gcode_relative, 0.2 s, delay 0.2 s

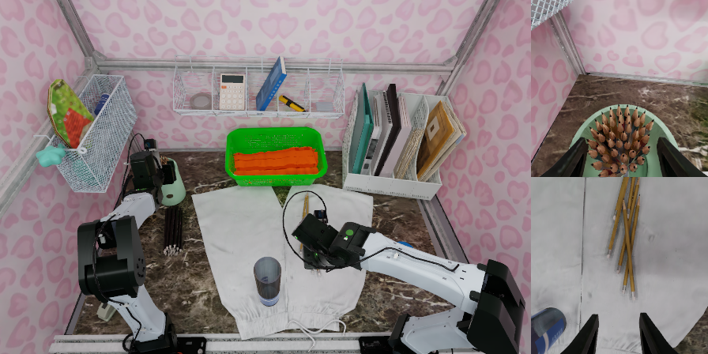R 212 -97 121, 37 7 -93, 5 -100 -5, 39. L 515 397 168, 88 17 -44, 17 -98 -5, 65. Camera -128 40 876, 64 0 -77, 0 -100 -1

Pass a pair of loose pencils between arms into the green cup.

T1 G91 G1 X-0.3 Y0.2 Z-0.2 A-0.2 B-0.2 C0.0 S39.3
T2 G91 G1 X-11.2 Y-2.7 Z13.9 A-0.1 B0.2 C-0.1 S66.2
